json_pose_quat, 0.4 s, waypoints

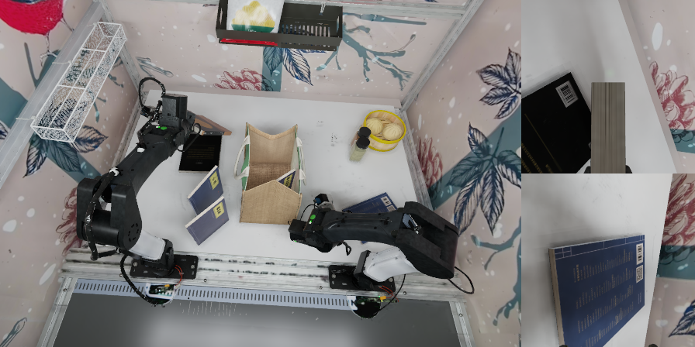R 160 -266 79, 55 -62 -56, 21 -54 81, 44. L 432 293 188, 76 16 -64, 64 -37 67, 15. Camera -147 23 889, 49 0 -87, 5 -100 3
{"right": {"position": [0.160, -0.266, 0.079], "rotation": [0.419, 0.853, 0.229, 0.211], "gripper": 0.044}, "left": {"position": [0.432, 0.293, 0.188], "rotation": [0.176, 0.731, 0.532, 0.389], "gripper": 0.015}}

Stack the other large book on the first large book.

{"right": {"rotation": [0.420, 0.852, 0.230, 0.211]}, "left": {"position": [0.428, 0.297, 0.176], "rotation": [0.155, 0.742, 0.531, 0.379], "gripper": 0.000}}
